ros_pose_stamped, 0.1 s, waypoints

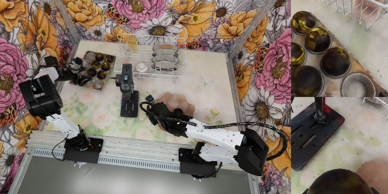R 200 -41 124, 62 42 -66, 66 -74 15, 57. L 384 366 117, 57 -60 -55, -72 -69 1, 81. Camera -133 -23 895, 46 3 -89, 10 -99 2
right_pose: {position: {x: 0.2002, y: -0.0414, z: 0.1243}, orientation: {x: -0.841, y: -0.354, z: -0.401, w: 0.082}}
right_gripper: {position: 0.0566}
left_pose: {position: {x: 0.3839, y: 0.3662, z: 0.1169}, orientation: {x: 0.812, y: -0.343, z: 0.432, w: 0.190}}
left_gripper: {position: 0.0812}

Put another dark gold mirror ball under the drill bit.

right_pose: {position: {x: 0.1895, y: 0.0041, z: 0.1200}, orientation: {x: -0.803, y: -0.291, z: -0.510, w: 0.103}}
right_gripper: {position: 0.0537}
left_pose: {position: {x: 0.3424, y: 0.3171, z: 0.1048}, orientation: {x: 0.786, y: -0.371, z: 0.440, w: 0.225}}
left_gripper: {position: 0.0819}
